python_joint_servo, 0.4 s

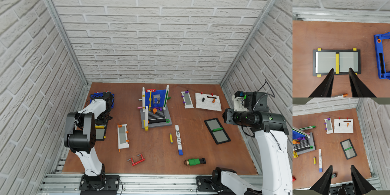R joints -8 61 78 -72 0 0, 248 -339 291, 56 -7 -83, -14 -99 -1, 42. L joints -1 105 70 -53 -28 -92, 332 372 73, 5 46 -89, 100 0 5, 33. Camera -121 68 897, 62 0 -78, 1 -100 1
right.servo_j([-0.135, 1.067, 1.359, -1.263, -0.003, 0.000])
right.gripper.move(0.042)
left.servo_j([-0.026, 1.836, 1.214, -0.920, -0.484, -1.600])
left.gripper.move(0.033)

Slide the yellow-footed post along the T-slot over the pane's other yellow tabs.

right.gripper.move(0.043)
left.servo_j([-0.021, 1.860, 1.187, -0.915, -0.521, -1.594])
left.gripper.move(0.032)
